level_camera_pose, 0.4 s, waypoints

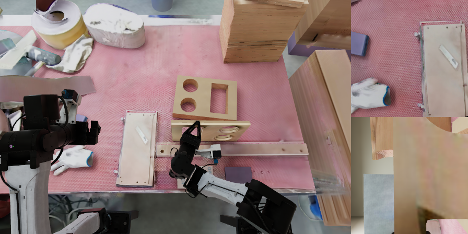R 83 728 264, 38 1 93, 2 100 -1, 24. L -282 628 217, 5 89 45, 100 -2 -7, 93. Camera 917, 1 93 38, 100 -1 0
R521682316538501593502600499024 L429657304505589545600498493093

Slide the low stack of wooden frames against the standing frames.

R523682310539501592506600497000 L453669322506589544600497494081
